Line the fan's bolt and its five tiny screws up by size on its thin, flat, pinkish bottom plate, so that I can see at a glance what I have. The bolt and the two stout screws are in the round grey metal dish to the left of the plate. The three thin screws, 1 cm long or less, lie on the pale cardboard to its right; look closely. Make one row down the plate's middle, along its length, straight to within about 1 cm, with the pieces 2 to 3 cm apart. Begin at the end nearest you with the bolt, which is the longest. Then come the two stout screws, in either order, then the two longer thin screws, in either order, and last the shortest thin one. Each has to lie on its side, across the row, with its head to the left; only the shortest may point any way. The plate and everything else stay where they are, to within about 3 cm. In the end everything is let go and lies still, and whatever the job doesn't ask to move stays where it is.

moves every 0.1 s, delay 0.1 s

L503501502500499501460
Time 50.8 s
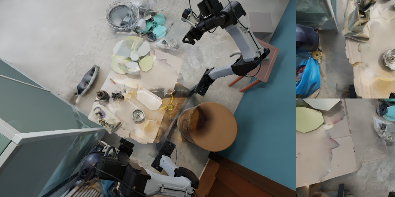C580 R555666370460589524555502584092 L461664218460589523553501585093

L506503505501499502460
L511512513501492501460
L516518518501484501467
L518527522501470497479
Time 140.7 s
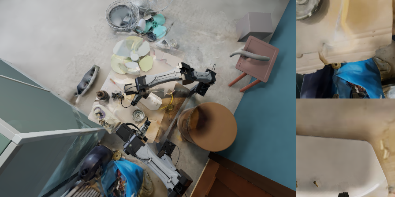C580 R490734299500600499418501557001 L485703227500600499582499443016

R501503495
R501503495
R501503495
R501503494
R501503495
R501503496
R501503496
R501503496
R501503497
R501503497
R501503496
R501503497
R501503497
R501503496
R501503497
R501503496
R501503496
R501503496
R501503497
R502507494499499499500
R504511492498499497500
R505514493498499496500
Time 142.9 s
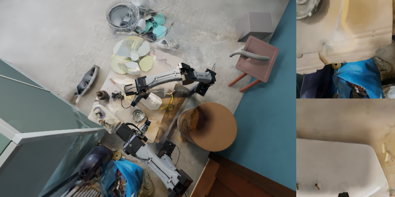C580 R490734299500600499417500556001 L485703227500600499582499443016

R505516494498499495500
R506516494498499495500
R505514495499499496500
R506515495499499496500
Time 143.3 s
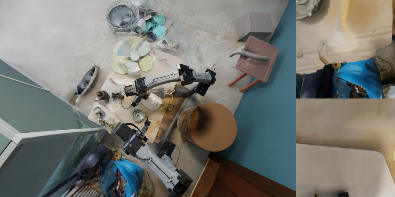C580 R491738298503600499417503556001 L485703227500600499582499443016

R507519495499499495500
R508523496499499494500
R509527496499499493500
R509527496499499493500
R509526496499499493500
R509526496499499493500
R509527496499499493500
R509526496499500493500
R509526496499500493500
R509526496499500493500
R509526496499499493500
R509526496499499493516
R509526496499500493516
R508526497500500493511
R504526500501500495500
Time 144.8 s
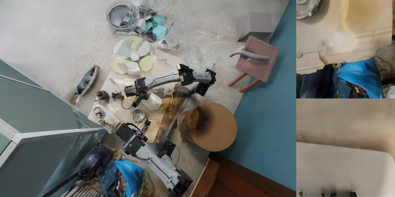C580 R492737298505600498417505556015 L485703227500600499582499443016

R504527499501500495500
R504527499501500495500
R498498498499500502500
R491470497498500508500
R493466497498500508500
R493461497498500508500
R499445500495500510500
R504431503493500513500
R519427510487500516500
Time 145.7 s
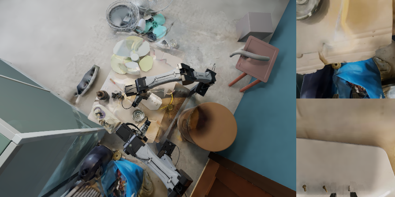C580 R492733297502600497417503555015 L485703227500600499582499443016

R530434516483500517500
R537448522481500514500
R539459522481499511500
R535472515482498508500
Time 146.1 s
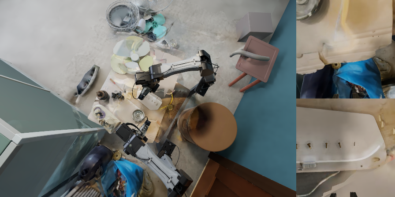C580 R502716304486598483418498557015 L485703227500600499582499443016

R531477510484497507500
R524481506487497505500
R519482505490498504500
R512481502493498504500
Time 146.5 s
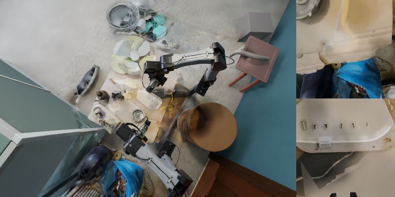C580 R512713309483594471418503557015 L485703227500600499582499443016

R509481501495499504500
R506482499496499504500
R505484499497500503500
R505486499497500502500
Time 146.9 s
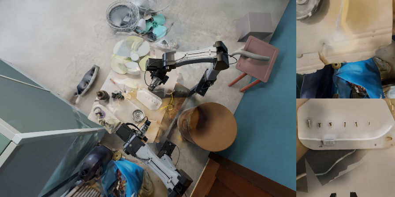C580 R513711310482593468417503556015 L485703227500600499582499443016

R504487499497500502500
R504487500497500503500
R504487500497500503500
R504487500497500502500
R504486499497500502500
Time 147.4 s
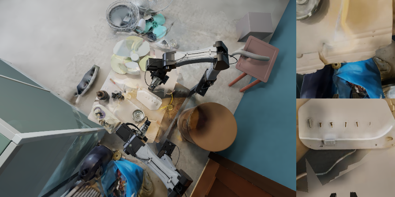C580 R514712310482593468417503555015 L485703227500600499582499443016

R503486499497501502500
R502486499497501503500
R502486499498501503500
R503486499498501503500
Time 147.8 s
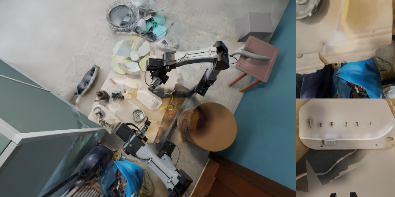C580 R514711310482593468417503555015 L485703227500600499582499443016

R503486500498501502500
R503486499498501502500
R503486499498501503500
R502486500498501503500
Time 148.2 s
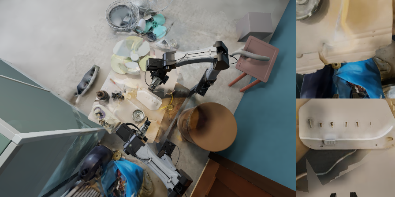C580 R514711310482593468417503555015 L485703227500600499582499443016

R503486499498501502500
R503486500498501502500
R503486500498501503500
R502486499498501503500
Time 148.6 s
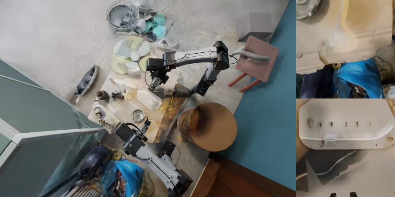C580 R514711310482593468417503555015 L485703227500600499582499443016

R503486500498501502500
R503486500498501502500
R502486499498501503500
R502486500498501503500
R503486500498501502500
R503486500498501502500
R502486500498501503500
R502486499498501503500
R503486499498501503500
R503486499498501502500
R503486500498501502500
R503486500498501503500
R502486500498501503500
R503486500498501502500
R503486500498501502500
done
